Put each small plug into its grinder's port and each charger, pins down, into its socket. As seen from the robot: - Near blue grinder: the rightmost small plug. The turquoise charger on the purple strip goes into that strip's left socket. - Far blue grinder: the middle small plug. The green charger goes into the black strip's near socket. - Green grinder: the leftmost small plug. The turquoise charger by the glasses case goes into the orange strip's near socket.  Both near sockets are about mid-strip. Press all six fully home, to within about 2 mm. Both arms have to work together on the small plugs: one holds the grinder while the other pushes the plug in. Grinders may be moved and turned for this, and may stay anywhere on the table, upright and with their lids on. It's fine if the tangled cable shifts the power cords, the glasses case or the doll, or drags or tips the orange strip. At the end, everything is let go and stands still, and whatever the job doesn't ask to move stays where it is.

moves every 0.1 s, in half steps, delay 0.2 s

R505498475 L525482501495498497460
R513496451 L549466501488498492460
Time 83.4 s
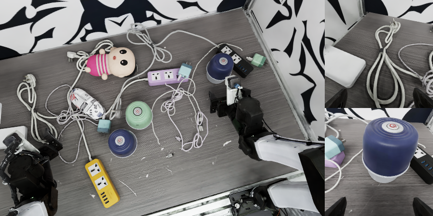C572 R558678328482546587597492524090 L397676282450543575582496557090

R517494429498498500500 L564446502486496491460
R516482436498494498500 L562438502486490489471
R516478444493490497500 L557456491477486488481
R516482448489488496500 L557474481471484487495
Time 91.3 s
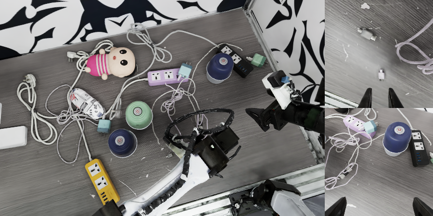C572 R574647306454572552576501565090 L527680262496600498565504576023

L502502500
hold
L502526500500498500500
L502542498500496500500
L499556496
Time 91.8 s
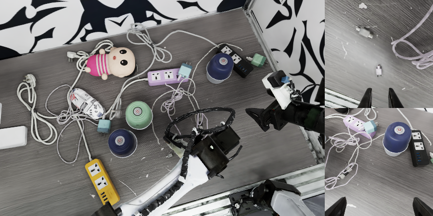C572 R574647306454572552576501565090 L528678262499600499565501576023

L502548498500496500500
L504540501
L505536503502496498500
L502536500
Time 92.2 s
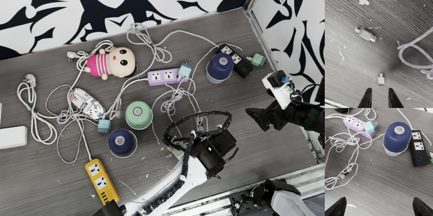C572 R574647306454572552576501565090 L527684262499600499564501577023

L502534500
L500530500
L498532498498498502500
L497534496
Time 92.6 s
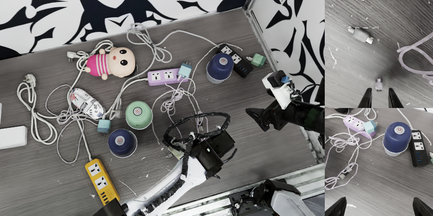C572 R574647306454572552576501565090 L528687262500600500563499578023

L497536494
L495536495497500505500
L493534493497500505500
L493530495495500505500
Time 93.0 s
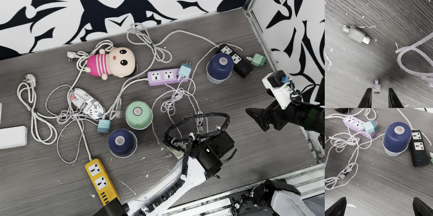C572 R574647306454572552576501565090 L529688262502600501562498578023

L493528495495500507500
L493526495495500507500
L493526495497500507500
L493524495497500505500
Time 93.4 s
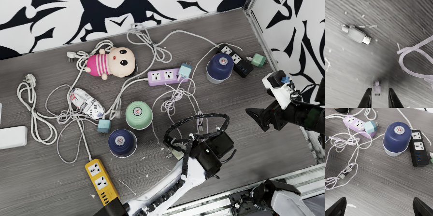C572 R574647306454572552576501565090 L529689262502600501562498578023

L495516497
L496510499
L496508499
L498506498
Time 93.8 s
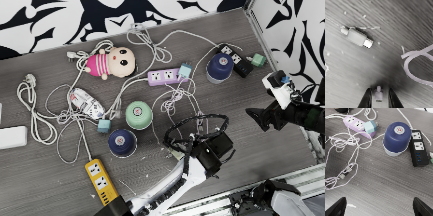C572 R574647306454572552576501565090 L528691262500600500562500578023

L498504498
L498504498
L498504498
L498504498
L498504498
L498504500
L498504498
L498504498
L498504500
L498504498
L498504498500500502477
L498504498500500502477
L498504498498500502491
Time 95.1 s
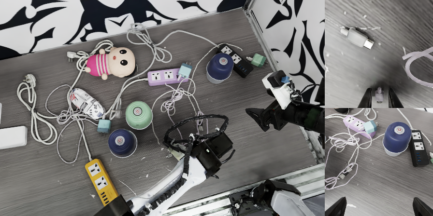C572 R574647306454572552576501565090 L528691262500600500562500578023

L498504498498500502491
L498504498498500502491
R470502494500486500500 L491482498
R440504487500472500500 L485462495
R438506486500470500500 L485456495
R433506482500468500500 L467434488
R433506482500466500500 L455410486
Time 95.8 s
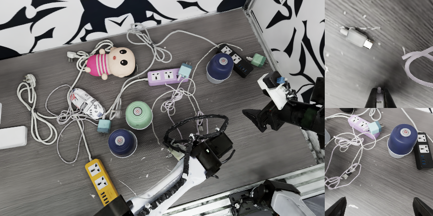C572 R569647305451572549571501570090 L528691262500600499562501578010

R429506481500464502500 L453394487
R429506483500464502500 L451378487507502493491
R432502485502466502500 L445378490507502493491
R428500483503464504500 L435386488505502495491
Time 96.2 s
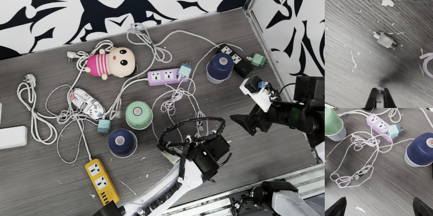C572 R560649302444573539559501581090 L522686258496600497562505578010

R445494490505472503500 L448410494503502495491
R446494492505472505500 L441420489
R439494489505470505500 L432424485504502497491
R428494485503464506500 L419418479504502497491
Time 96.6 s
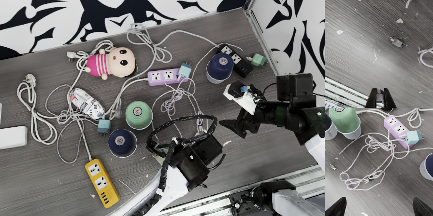C572 R551651300439574529545502589090 L515674255498600497562503578010

R445494488503472506500 L440424487507502495491
R445492490503472506500 L438430487507504493491
R442494487503470506500 L431440483507504495491
R429494483503464506500 L414442478505504495491
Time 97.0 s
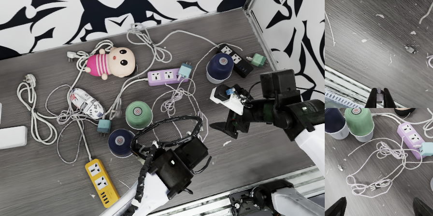C572 R542652298435574520532502595090 L505668252497600497562504578010

R444496486503472506500 L432442485507504495491
R444496486503472506500 L434442484507504495491
R440494485503470506500 L429446481505504495491
R429496481503464506500 L413448474506504497491
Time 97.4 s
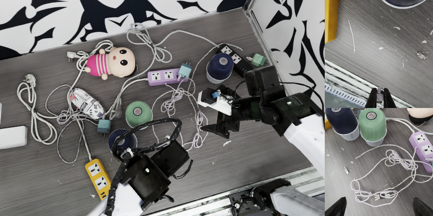C572 R534652297433573511519502598090 L494664248498600497562504578010

R444496484501470506500 L429450481505504495491
R446496482501470506500 L431450479505504495491
R441496481501470504500 L426452478506506497491
R430498477499464504500 L413452470504504497491
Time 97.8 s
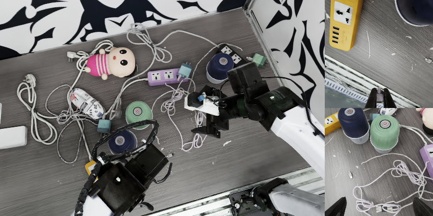C572 R526653295432573502505501600090 L484660245498600497562503578010

R447500478499470504500 L430454475506506497491
R450502475497472505500 L430454473506506497491
R448502471496470503500 L425458470504508499491
R435502470496464503500 L412456466504506499491
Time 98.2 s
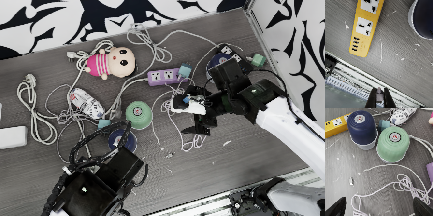C572 R517653295432573494492500600090 L474656242499600497562503579010

R448502473494470503500 L429458471504506499491
R445506468494466501500 L457468478504508499491
R434506464494460501500 L479478486504508499491
R436504464494462501500 L488482492504506499491
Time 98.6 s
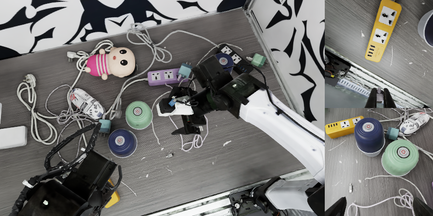C572 R508654293433573485477499597090 L463652238499600498562502579010

R433508460492460502500 L489482496506504499491
R435508458492458500500 L491480498506502497491
R444506462492462500500 L491480498506502497491
R443510458492460500500 L491482498506502499491
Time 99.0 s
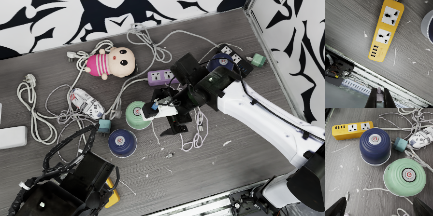C572 R497654291437573474460498592090 L462652237499600497564503577010

R451510457489462498500 L496484499506500499491
R449508457489462498500 L498488502
R468510459489472496500 L501492506
R480510459487474494500 L503496506
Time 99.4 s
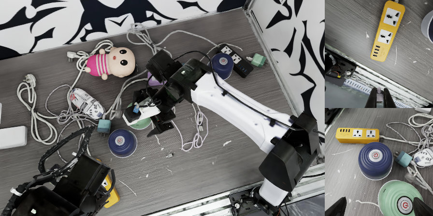C572 R485655290441573464444496583090 L460651236499600498564502576010

R485508462487478494500 L503498504
R479506465489478496500
R485510462487480494500
R489510463487482494500
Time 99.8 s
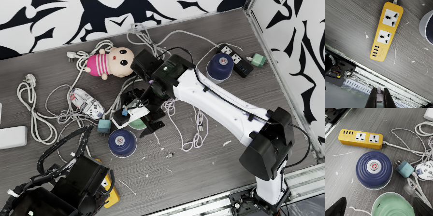C572 R479655288446573458435495576090 L460650237499600499564501576010

R492508467487484494500
R492510467487486494500
R492510467487486494500
R492510467487486494500
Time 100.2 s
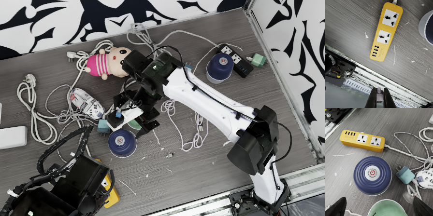C572 R476656287449573454430496571090 L460650237499600499564501576010

R498508468487490494500
R504508469487492494500
R506506470487494494500
R507506472489494494500
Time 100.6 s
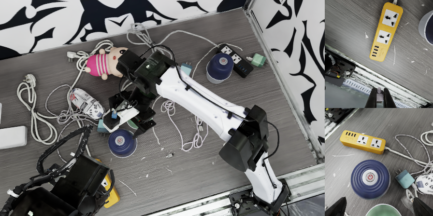C572 R474656287451573452427496568090 L460650237499600499564501577010

R505506473489494496500
R503506475489496496500
R502508477489496496500
R503508485491498496500
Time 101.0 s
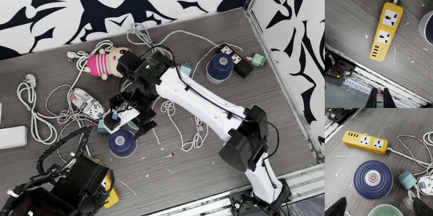C572 R474656285452573451426497567090 L460650237499600499564501577010

R503508493495500497500
hold
hold
hold
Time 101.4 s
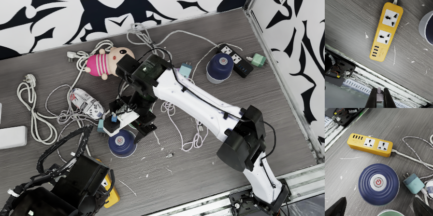C572 R474657283454571447425502566090 L460650237499600499564501577010

hold
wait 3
R500494502
R500494502
R500494502
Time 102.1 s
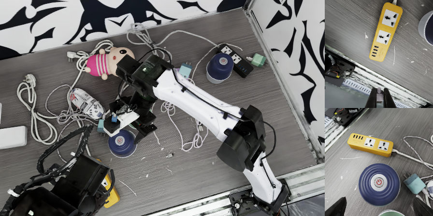C572 R475658283455571447425502566090 L460650237499600499564501577010

R500492502
R500492502
R500492502
R492500491511504492500
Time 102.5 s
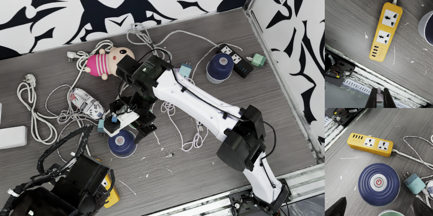C572 R475658283455571447425502566090 L460650237499600499564501577010

R487508484521506484500
R481520477528508476500
R481530477529510472500
R486542489526512475500
R492548502521514480500
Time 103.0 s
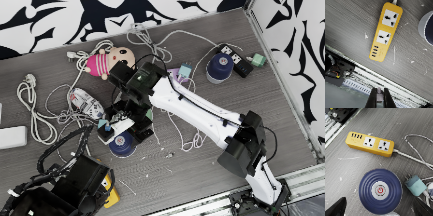C572 R472658279459578453426501567090 L460650237499600499564501577010

R496542511517512484500
R496532513515510491500
R494522511511506496500
R495524507507504497500
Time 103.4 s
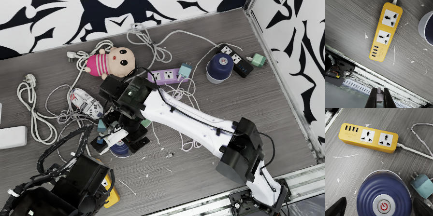C572 R471665276465585461428503570090 L460650237499600499564501577010

R493520505508502498500
R495522505506502499500
R496524503
R494518503
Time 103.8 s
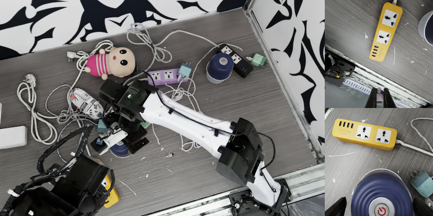C572 R470668277465586463430502571090 L460650237499600499564501577010

R495510505
R497506505
R498506502
R498506502
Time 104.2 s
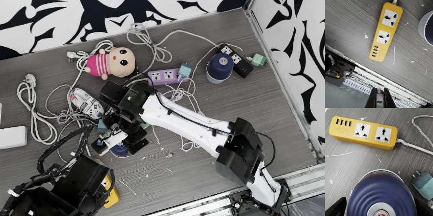C572 R470670277465586463430502571090 L460650237499600499564501577010

R498504502
R498502502
hold
hold
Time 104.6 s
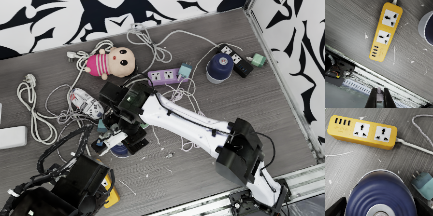C572 R470670277465587464430502571090 L460650237499600499564501577010

hold
hold
hold
R500500500500500500460
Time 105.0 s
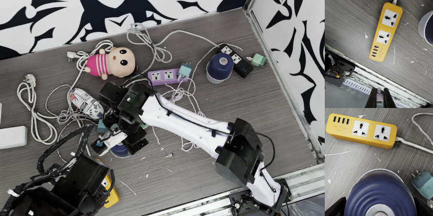C572 R470670277466587465430501572090 L460650237499600499564501577010

R500500500500500500460
R500500500500500500460
R500500500500500500460
R500500500500500500460
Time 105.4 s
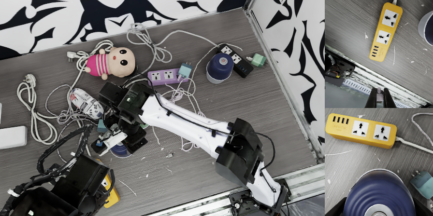C572 R470670277466587465430501572083 L460650237499600499564501577010

R501474496500506500490
R504450491500514500490
R509448484500528500490
R512446475500540502490
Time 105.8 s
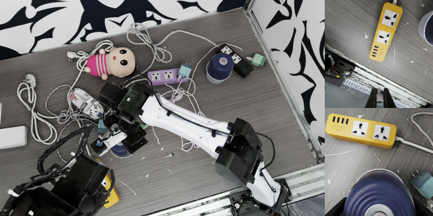C572 R470670277466588466431502572083 L460650237499600499564501577010

R511450471500548508490
R497454476502552512490
R487460484503556518490
R482464489505558517490
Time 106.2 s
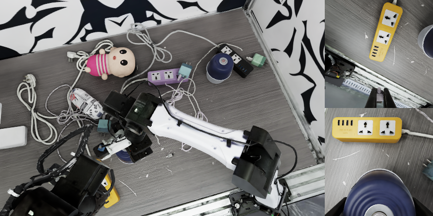C572 R476668271467590471445507583083 L460650237499600499564501577010

R480464492505560517490
R478460492506560519490
R478460492508562519490
R478460494508562521490
